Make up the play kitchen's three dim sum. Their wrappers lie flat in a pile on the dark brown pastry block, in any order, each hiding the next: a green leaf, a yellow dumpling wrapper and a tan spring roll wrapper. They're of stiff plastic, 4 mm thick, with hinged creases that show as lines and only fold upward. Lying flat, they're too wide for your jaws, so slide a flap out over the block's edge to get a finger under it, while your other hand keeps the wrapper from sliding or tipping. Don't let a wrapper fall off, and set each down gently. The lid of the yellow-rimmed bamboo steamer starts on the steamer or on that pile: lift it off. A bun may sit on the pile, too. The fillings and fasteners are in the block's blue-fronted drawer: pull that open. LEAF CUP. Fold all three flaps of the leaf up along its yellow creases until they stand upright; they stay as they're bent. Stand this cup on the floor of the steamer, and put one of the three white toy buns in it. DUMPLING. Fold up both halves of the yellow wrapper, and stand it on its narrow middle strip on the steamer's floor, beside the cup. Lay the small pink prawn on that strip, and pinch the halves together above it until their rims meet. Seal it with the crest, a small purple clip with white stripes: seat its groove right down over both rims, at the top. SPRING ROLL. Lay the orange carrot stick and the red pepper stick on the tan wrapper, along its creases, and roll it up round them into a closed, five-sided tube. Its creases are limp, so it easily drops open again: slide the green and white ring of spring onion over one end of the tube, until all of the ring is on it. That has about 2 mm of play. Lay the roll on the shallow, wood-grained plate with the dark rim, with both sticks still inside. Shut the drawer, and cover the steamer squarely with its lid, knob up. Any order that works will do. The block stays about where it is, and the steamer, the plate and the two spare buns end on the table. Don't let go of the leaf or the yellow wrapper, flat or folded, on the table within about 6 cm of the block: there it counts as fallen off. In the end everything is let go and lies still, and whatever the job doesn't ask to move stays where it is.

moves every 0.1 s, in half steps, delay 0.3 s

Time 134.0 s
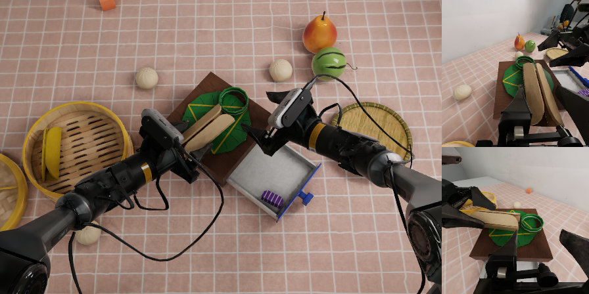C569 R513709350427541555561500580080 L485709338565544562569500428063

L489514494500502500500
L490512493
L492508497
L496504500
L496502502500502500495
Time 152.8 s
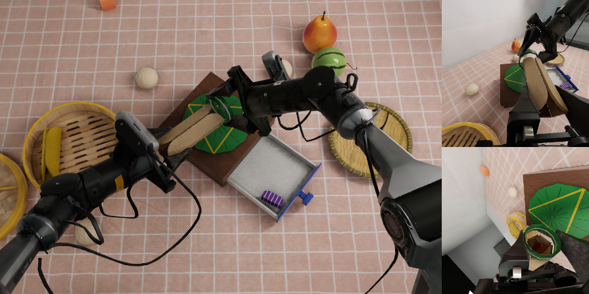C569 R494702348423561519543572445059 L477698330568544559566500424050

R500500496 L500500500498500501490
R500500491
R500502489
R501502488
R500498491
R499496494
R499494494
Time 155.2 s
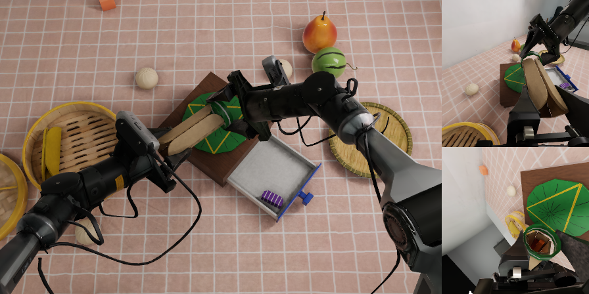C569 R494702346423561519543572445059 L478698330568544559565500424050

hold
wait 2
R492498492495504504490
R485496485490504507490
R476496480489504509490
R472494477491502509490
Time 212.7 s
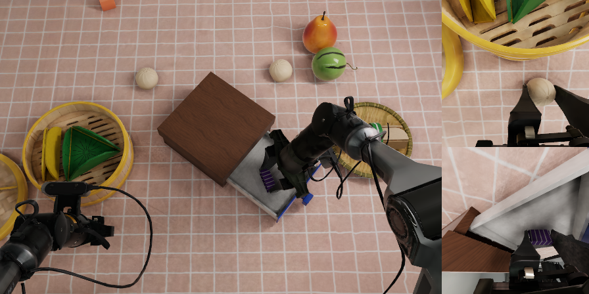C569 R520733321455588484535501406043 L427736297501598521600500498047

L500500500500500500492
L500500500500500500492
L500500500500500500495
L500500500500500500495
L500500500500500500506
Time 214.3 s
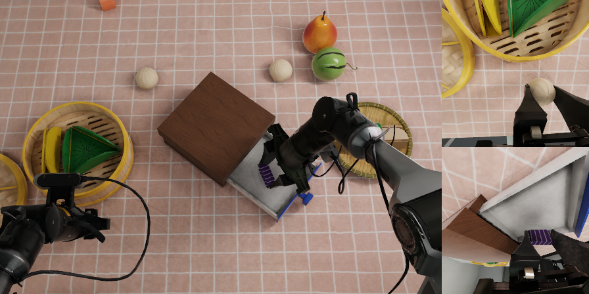C569 R519727322456589486537504407043 L428727298501598521600499499041

R500488500529478496500 L507442556504490494500
R501486502529476496500 L500460568501492497500
R501486502529478496500 L495472572499494498500
R499486503529478496500 L488480577501496502500
R499486503529476496500 L484486582502498505500
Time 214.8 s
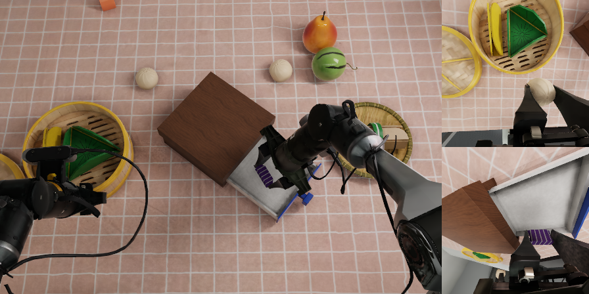C569 R517723321459591494552518417043 L430711307505597525600494504041

R500486504529476496500 L481490581505498507500
R500484504529476496500 L479498581501498508500
R500482504531476495500 L478502584500498509500
R500482504529478496500 L480502579500500509500
R498482505532474494500 L482508567496498506500
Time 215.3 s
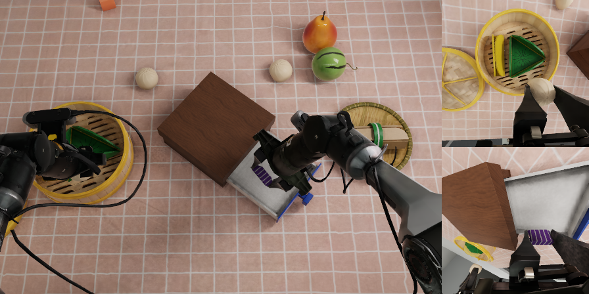C569 R516722321461592503565530430043 L428710324503597525600495506041

R496480506537472495500 L482512558492498506500
R494476507541468493500 L486508537495498504500
R495474509543466494500 L490500517
R493472510543466494500 L492492506
R491472510543466494500 L493490505
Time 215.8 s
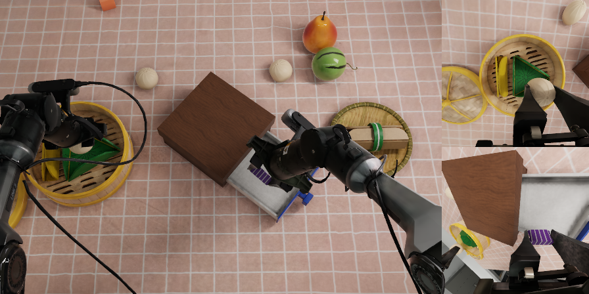C569 R515720321462591513576539449043 L426713338500598521600499506041

R491470510543468494500 L493488505
R490468513543468494500 L493488505
R489468514543468494500 L495492504
R486468513545466493500 L496494502
R486468513544468491500 L498496501
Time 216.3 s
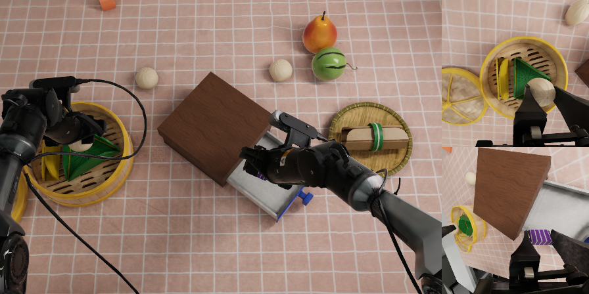C569 R513717322461588527586545479043 L425714339499598520600500506041

R484468514544468491500 L500496500
R480468515545468493500 L500496500
R477468517545468493500
R474470520547468492500 L500496500
R472474521548468494500
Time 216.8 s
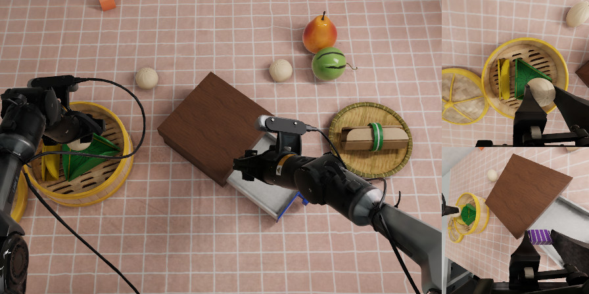C569 R509713324458581540590542510043 L425714339498598520600500506041

R469478523548470494500
R465484524545470493500
R461490526543474494500
R459492527545472493500
R471492519533480496500
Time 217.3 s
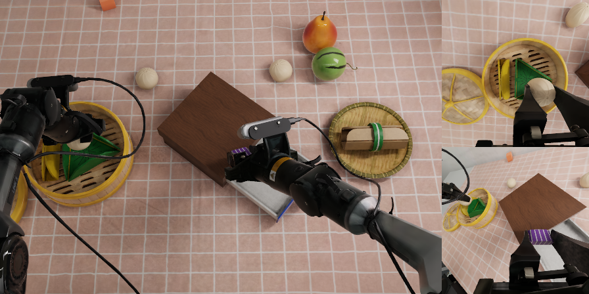C569 R504710328451570552587531540043 L425713339498598521600500506041

R474492516530484498500
R475494513528484499500
R474496511528484499500
R478496510523486498500
R479494507522488499500
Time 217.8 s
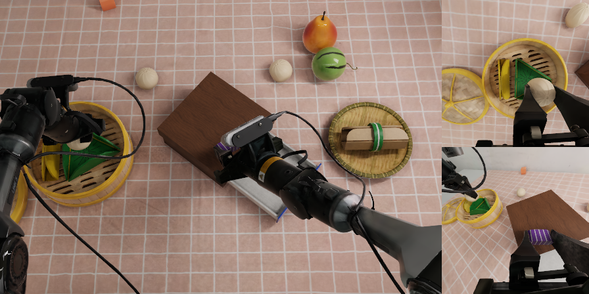C569 R497710332446560559580517557043 L425713339498598521600500506041

R481494506522490499500
R481492506522490499500
R483492505520490500500
R489492505513494501500
R495492502510496502500
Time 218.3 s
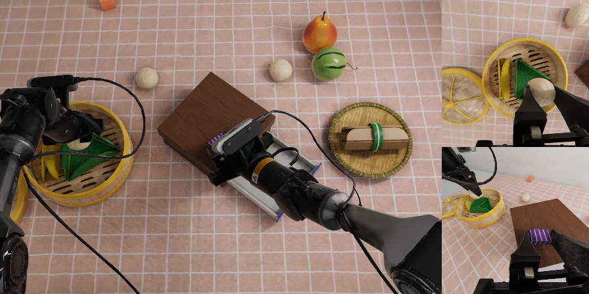C569 R493711334442553562576507565043 L425713339498598521600500506041

R496490500507496501500
R496488500507498501500
R497490499505498502500
R497490499505498502500
R500492500
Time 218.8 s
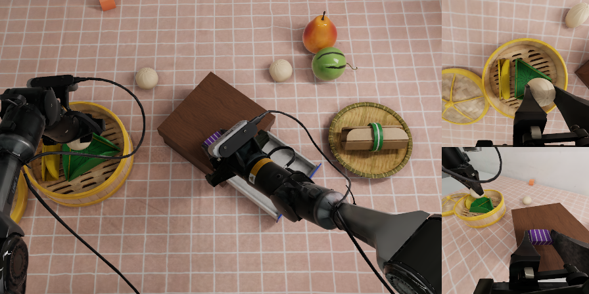C569 R491712335440550563574503567043 L425713339498598521600500506041

R500494500
hold
hold
hold
R499510498 L500522500497510499500
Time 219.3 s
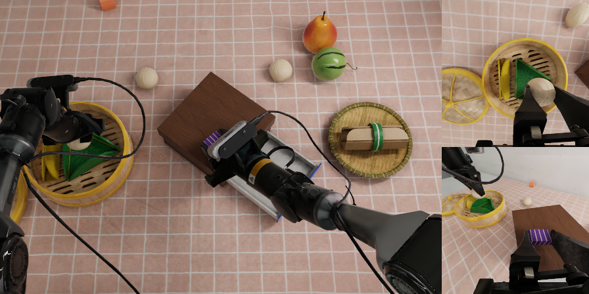C569 R491711335440548563573502568043 L425713339498598521600500506041

R497522499 L501542502499522498500
R497522499 L503540501500520500500
R497524499 L505548502499512498500
R500520500 L504548505
R500518500 L506548504
R500518500 L506544504
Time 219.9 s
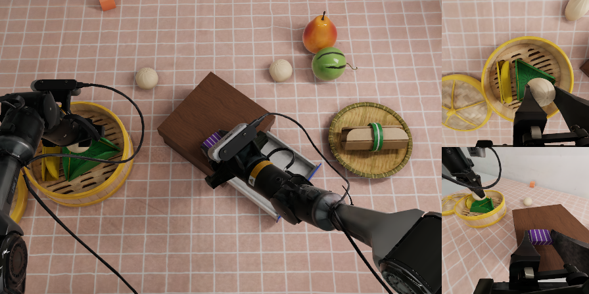C569 R491713335439547564573502568043 L424716339499598521600501497041

R500516500 L505538502
R500514500 L505530502
R500512500 L505528502
R500510500 L505528502
R500508500 L505532502
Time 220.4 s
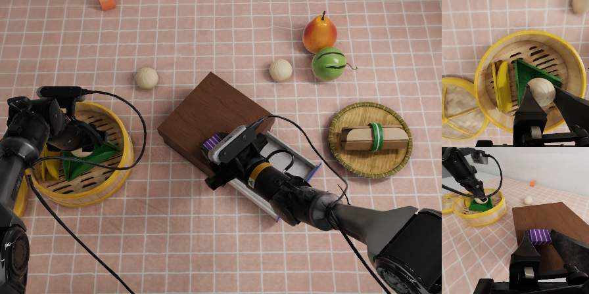C569 R491715335439547564573502568043 L424722339499598521600501496041

R500508500 L505530502
R500508500 L504524500
R500506500 L504518500
R500504500499500498519 L504516500499500498514
R500502500500500500519 L504514500499500498514
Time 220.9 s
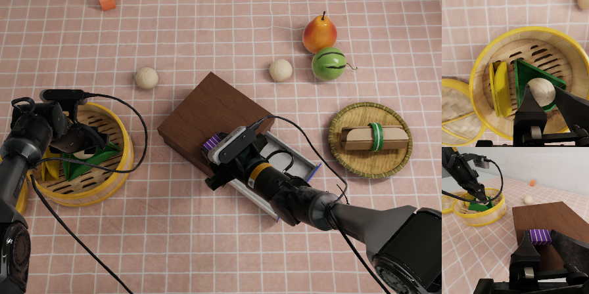C569 R491715335439547564573502568043 L424726339500598521600501496041

R500502500500500500510 L504514500498500496508
L506514499
L504510498
L502506499
hold
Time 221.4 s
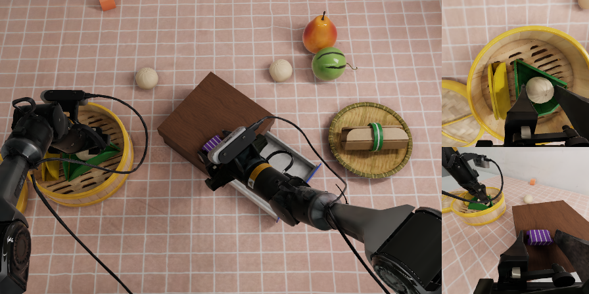C569 R491716335439548563573502568061 L424727340500598521600501496054

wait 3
R510476489 L500468500
R522454480 L500438500
R546456471499502492500 L514418498501506502500
R567470468497502484500 L530406498503510501500
R564488472496502482500 L533424496501512502500
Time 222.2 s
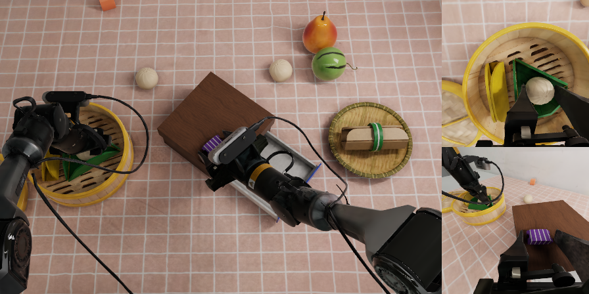C569 R491715334439548563573502568061 L425727340501598520600500496054

R564510476490502478495 L551444493501520502495
R561522480487502475495 L568460490498526501495
R563530479483500472492 L582464488498530501492
R545520484489500481492 L558470492500522500493
R540518487487500482492 L561476490500522500495
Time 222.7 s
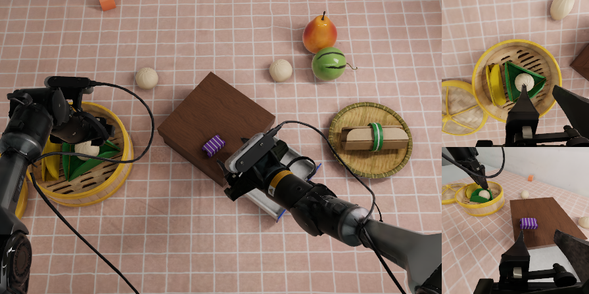C569 R501711328444555562573496569058 L431715339503598520599499489051

R539520485486498478492 L570480491500526500500
R545524482482498475492 L587480490500532500500
R533512490487498482492 L562484492499522498500
R531504491488496483492 L563488489499522498500
R535502491487496482492 L569490489499524498500
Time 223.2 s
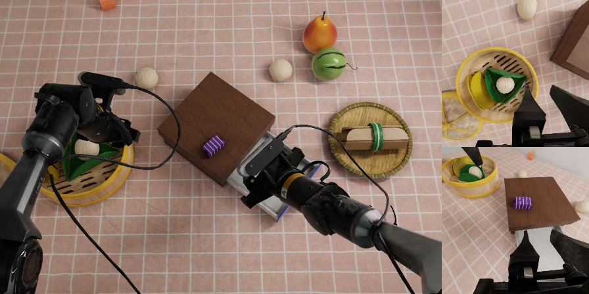C569 R510717324454570555572494569043 L445711338506598518596499471042

R544504485482496479492 L587488488500530500500
R532500488485498487492 L566488490500522500500
R539496485484498488492 L566488490502522499500
R547492482481500487492 L572486490502524499500
R557492477477498484492 L587484488504530498500
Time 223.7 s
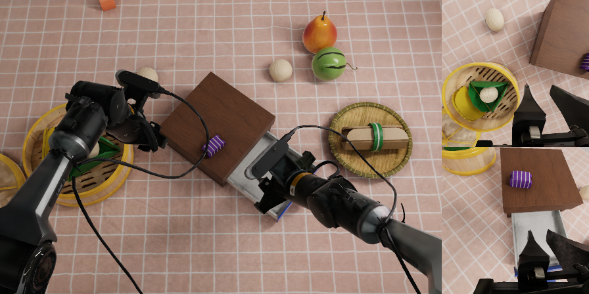C569 R518721321463581545569492572028 L459710336511598517589498455042

R542492481484498488492 L565486489501524497500
R549494476483496486493 L565486489503522497500
R557498470480496485494 L572486490505524498500
R570500467477496482495 L587484490507528497500
R550498475484496488495 L566486490505520498500
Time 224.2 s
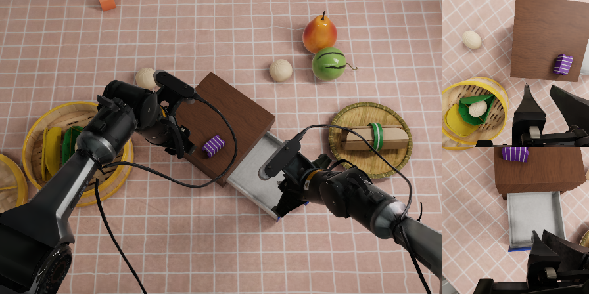C569 R527722317472590533567494574013 L473709335515597517581498441042

R545508473482496488495 L550488493504516498500
R542514472482494488500 L540488496504512498500
R545520469481494487500 L538488496504512498500
R542522471481494487500 L535490495504510498500
R531518475485496491506 L524490496502508499500
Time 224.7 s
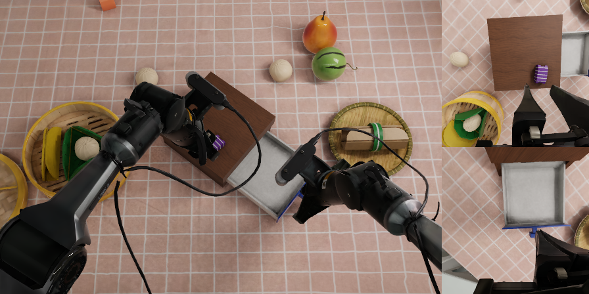C569 R537724311480596521565497576000 L486708334519597518572499430042

R521522482489496494500 L514492496
R514526487491498495500 L508492499
R510528489494500496500 L505492498
R508524492 L505492498
R505522496 L505492498
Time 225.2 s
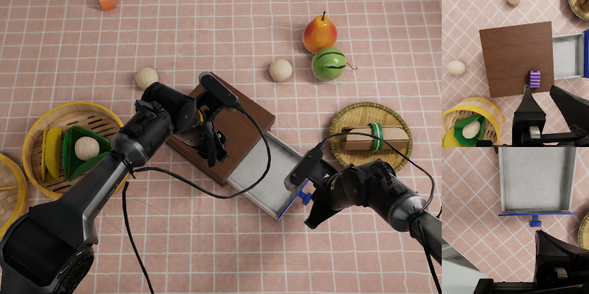C569 R543727308485598512563500577000 L490707333520596518568500427042

R505520498 L505494496
R505520496 L503496497
R505518496
R505512496
R503506497
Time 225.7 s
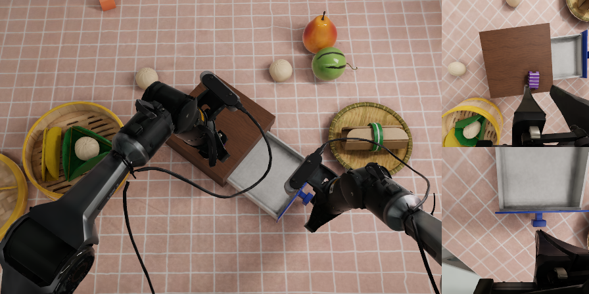C569 R544732307486598511563500577000 L491706333520596519568500426042

R503504497
R505502496
R502502495
R502502495
R502502495
R502502495
R503502497
R503502497
hold
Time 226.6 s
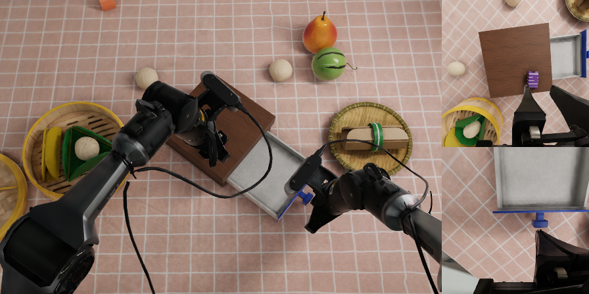C569 R544733307486598511563500578000 L491706333520596518567500426042

hold
hold
hold
hold
L503520503
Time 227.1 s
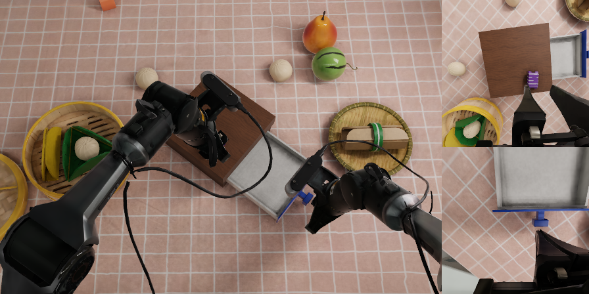C569 R544733307486598511563500578000 L491706333520596518567500426042

L504536505
L505538507
L507540506
L507536506
L507534506
L504530505
L504528505
L502520504
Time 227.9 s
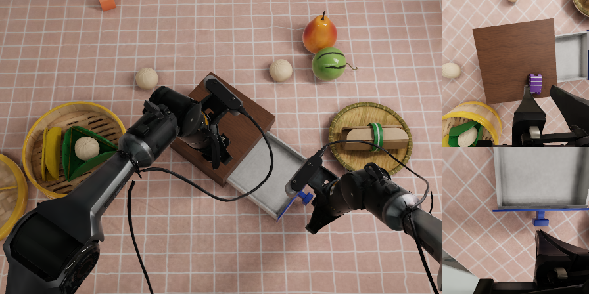C569 R544734307486598511563501578000 L492711334520596518567500426042

L502520504
L502522504
L502524504
L501520502
L500516500
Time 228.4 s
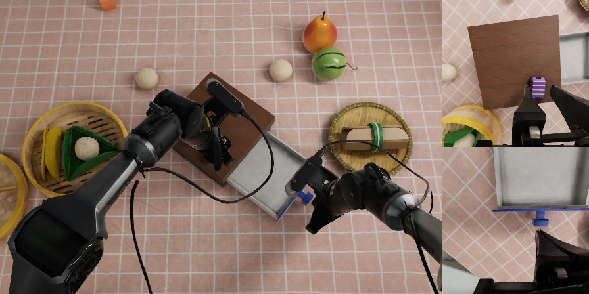C569 R544734307486598511563501578000 L493715335520596518567500426042

L500510500500500500495
L500508500500500500495
L500508500500500500490
L500508500500500500490
L500508500500500500490
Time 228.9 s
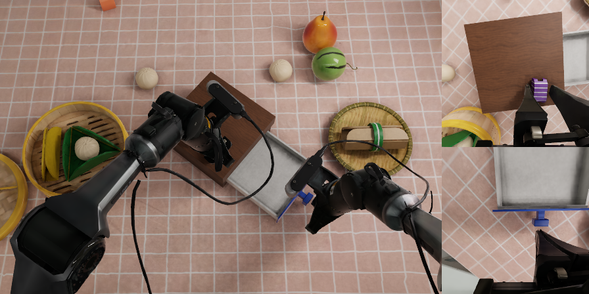C569 R544734307486598511563501578000 L493717335520596518567500426040

L500506500500500500490
L500502500500500500490
L500500500500500500490
L500500500500500500495
L500500500500500500495
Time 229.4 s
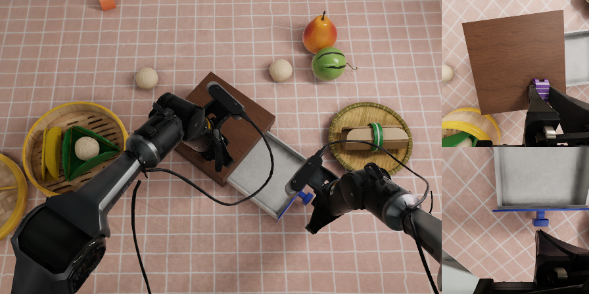C569 R544734307486598511563501578000 L493718335520596518567500426023

L500500500500500500495
L500500500500500500505
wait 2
L492472501500498500500
L484444503500496500500
L482442504
L455452507500488500500
L429468507499482503500
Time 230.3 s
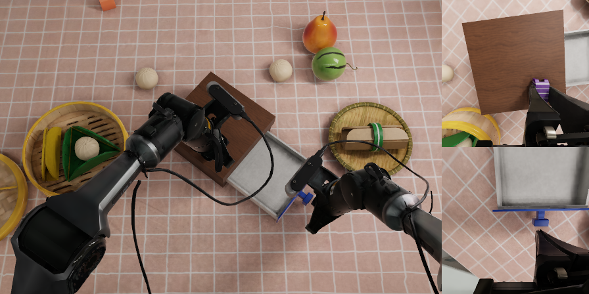C569 R544734307486598511563501578000 L493718335520596518567500426022

L411480507495476504500
L427488504495482504500
R485498511501500502500 L425492503495480502500
R470496522502500504500 L418494502496478502500
R458494534505500507500 L407494502496476502500
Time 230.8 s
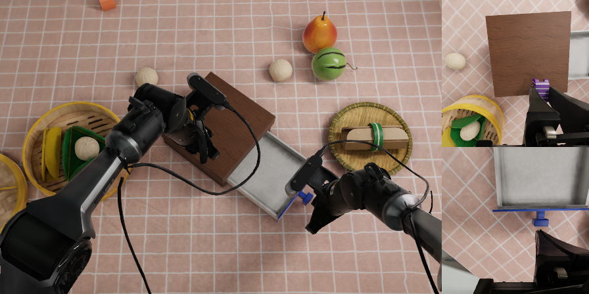C569 R544734307486598511563501578000 L484712336518597518573499432022

R465492529507500506500 L431492502498480501500
R462492532508500508500 L433490506500480500500
R453490543510502509500 L428488506500478500500
R442486552511502510500 L414490508502474499500
R452486545510502509500 L433488506502478499500
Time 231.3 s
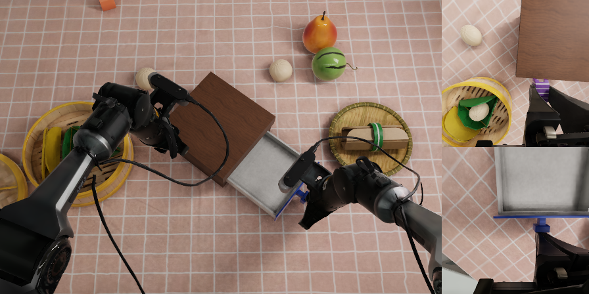C569 R541734309485598510563502578000 L468713336514598516581498442022

R452486545513502510500 L431486507504478498500
R448486550513502510500 L426482506504476500500
R439484555514502511500 L414480508506472499500
R450484546513502510500 L431482507506478499500
R452484545513502510500 L430482505507478501500
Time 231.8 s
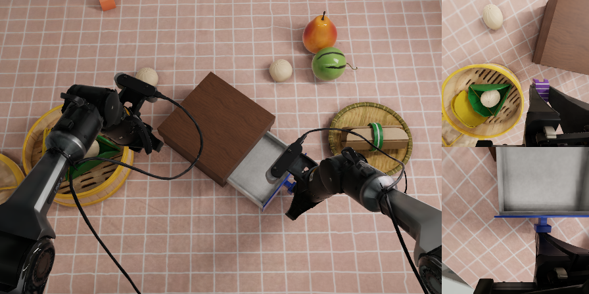C569 R534735314482598511562502578000 L455713337511598517588498453022

R448484550514502511500 L424480505507476501500
R441484555514502511500 L411476507507472501500
R450484546511502510500 L428480506507478501500
R457482541511502510500 L427482504508478503500
R462482537511502510500 L420486503508476503500
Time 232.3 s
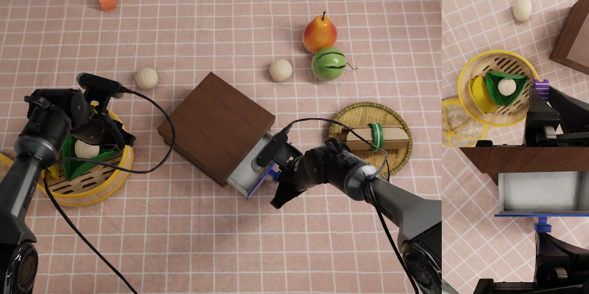C569 R526735321479597514562502578000 L440712338509597521595498468022

R462482537512502508500 L408486504508472503500
R467482534512502508500 L426486502508476503500
R470482531512502508500 L430494500505478502500
R472482530511502506500 L435502501503478503500
R472482530510502507500 L433504501503478501500
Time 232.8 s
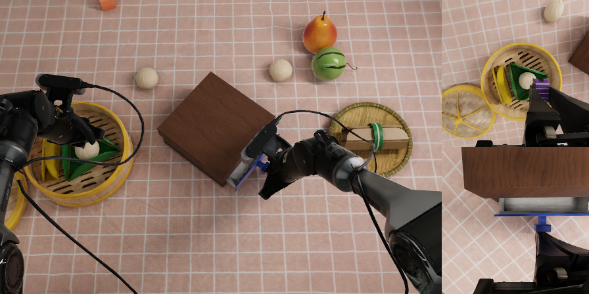C569 R521735325476596516563503578000 L425711339505597525599500484022

R473482527510502507500 L439506501503480501500
R476482526510500507500 L447508499501484502500
R479482522510500507500 L466506498500488500500
R483482521509500505500 L473506499500490500500
R484482518509500505500 L475506498500490500500
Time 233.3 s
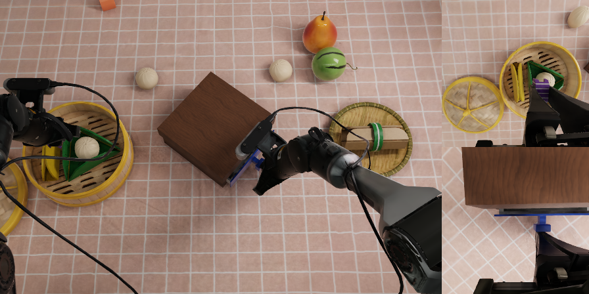C569 R518735327475595517563503578000 L413712339501596527600500497022

R484482518509500505500 L475508498500490500500
R484482518509500505500 L475508498500490500500
R486484517509500505500 L475506498500490500500
R490488511506500504500 L475506498500490500500
R494492507 L478504499500490500500
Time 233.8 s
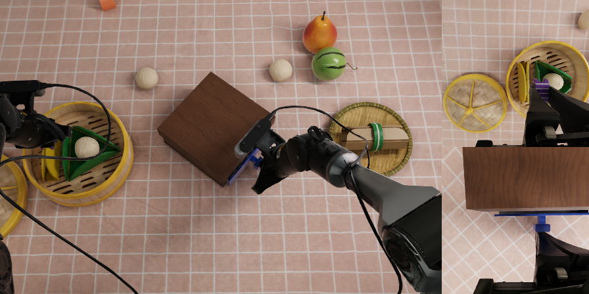C569 R517735328474595518563503578000 L409713339499596527600500501022

R497494503 L482502499500492500500
R497496503 L488502499
R497496503 L491500500
R497496503 L493500499
R497496503 L493500499
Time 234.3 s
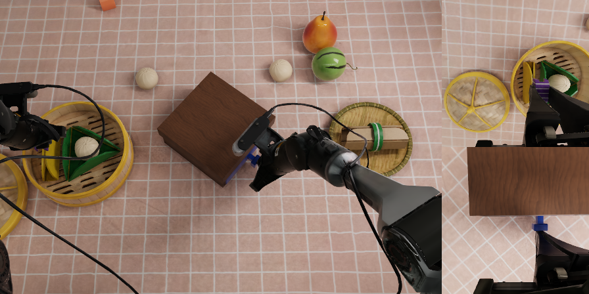C569 R516734329473594520563502578000 L406714339498596527600500506022

R497496503 L493500499
R497496503 L493500499
R497496503 L495500498
R497496503 L496500500
R497496503
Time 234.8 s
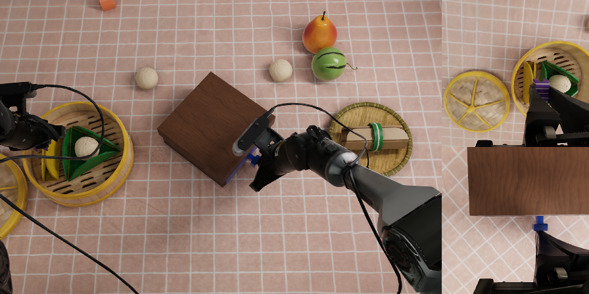C569 R516734329473594519563502578000 L406714339498596528600500507022

R497496503
R499498503
R499498503
R499498503
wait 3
R517478488 L500514500
R534458474502502499500 L497528499
R534462474 L497528499
R552476459497508497500 L499524498
R576496440490514493500 L499518498
R588500428490518491500 L501518497
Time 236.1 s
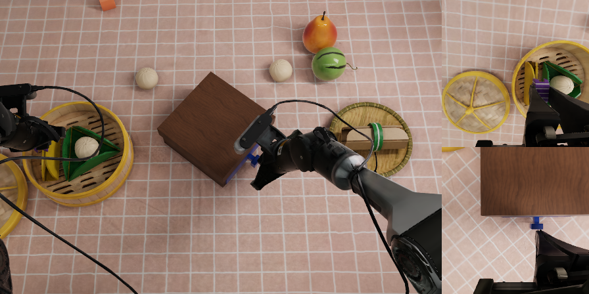C569 R516727330470592525563500578000 L405717339498596528600500508023

R592498426492520492540 L501518497
R595498427495522493540 L501518497500500500500
R596500427496524495540 L502518499
R573512442492518492540 L502514499
R573510442496518495540 L502508499
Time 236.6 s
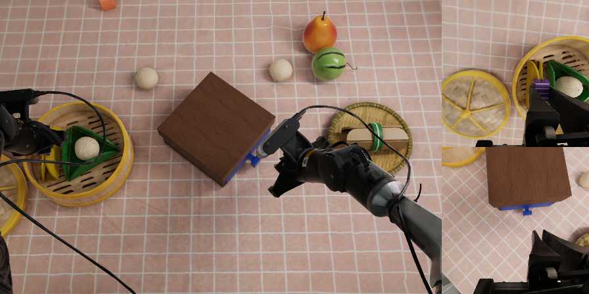C569 R526717323469589533571498571023 L404720338498596527600500508023

R578506439498520496536 L501504497
R583506437499522498520 L501504497
R585504436504524500507 L502504499
R587502435507528501500 L504502498
R570512445502522499500
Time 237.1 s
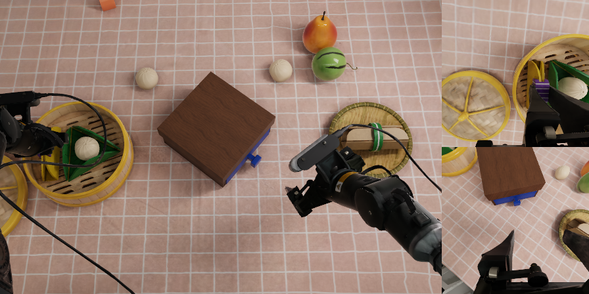C569 R538711316470584545580496560095 L404722338497596528600500509023

R569514448504522500500 L502502499499500498515
R574510445510526502500 L500502500499500498515
R579506445515530504500 L502500499500500500509
R578508448518530505500
R575508452518530505500
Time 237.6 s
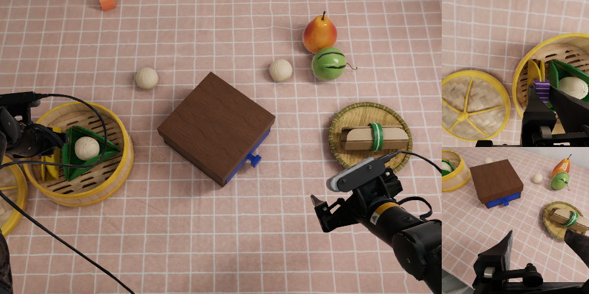C569 R550703308473574561589496545099 L404723338497596527600500508032

R570510456519530504500
R565512460518530505500
R560516462518530505500
R546528471506522499500
R540532476502518499500
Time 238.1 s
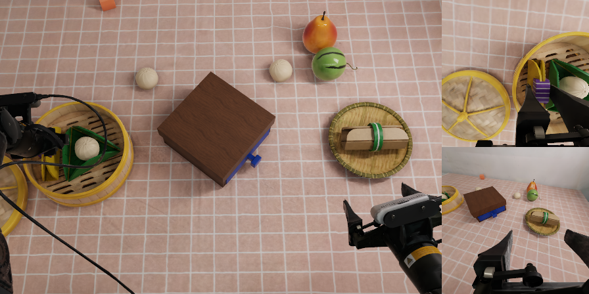C569 R562695301480553583597496525099 L404723338497596527600500508036

R537534479502518499500
R535534480500518500500
R531536482497516499500
R528538483495514498500
R527540486495512498500
